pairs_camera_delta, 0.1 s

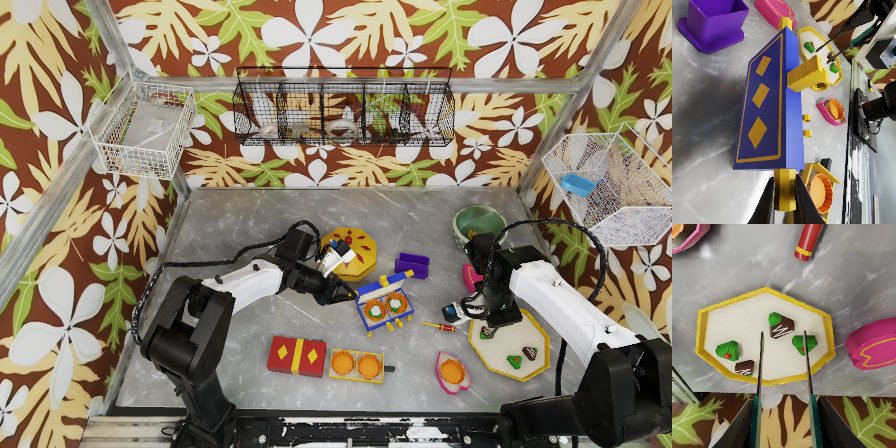R 368 209 820, 32 55 77, -12 -78 61, 42. L 35 170 858, 86 37 37, 31 21 -93, 14. Camera 888, 0 -63 -78

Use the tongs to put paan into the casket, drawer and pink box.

R: position x=+5 y=+1 z=+1 rotation rx=-0.9 ry=+0.9 rz=-0.6 grip=+1 | L: position x=+5 y=+6 z=-5 rotation rx=+16.0 ry=-4.8 rz=+3.0 grip=-14
